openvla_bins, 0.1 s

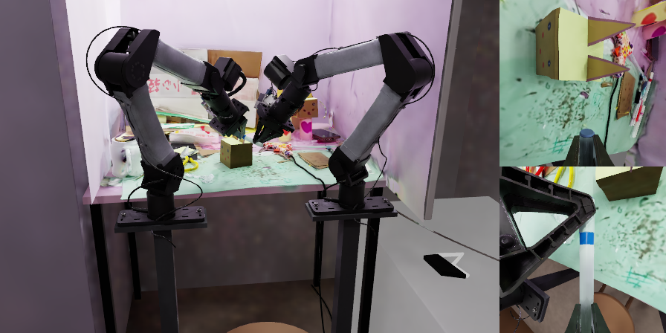R 22 -70 1287, -57 69 44, 79 31 54, 10. L -28 -91 1357, 35 50 79, 68 -72 16, 13. Camera 510, 0 -94 -35

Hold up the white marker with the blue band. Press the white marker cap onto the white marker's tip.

128 128 128 128 127 128 0 128 128 128 128 128 128 0
